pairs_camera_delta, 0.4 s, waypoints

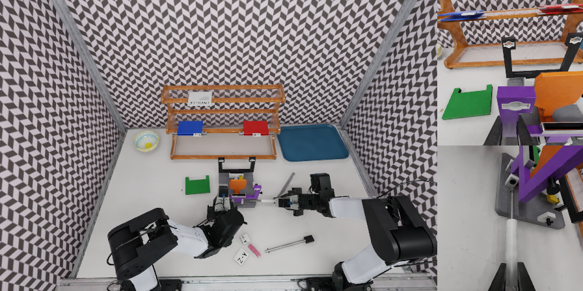R 232 219 900, -75 12 65, -1 -98 18, 14. L 11 184 850, -1 -59 81, 100 2 3, 16. Camera 875, -2 -63 -77

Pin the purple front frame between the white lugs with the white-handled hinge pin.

R: position x=+0 y=+0 z=+0 rotation rx=+0.1 ry=+0.0 rz=+0.0 grip=-14 | L: position x=-1 y=+1 z=+2 rotation rx=-0.4 ry=+1.1 rz=-0.9 grip=-16
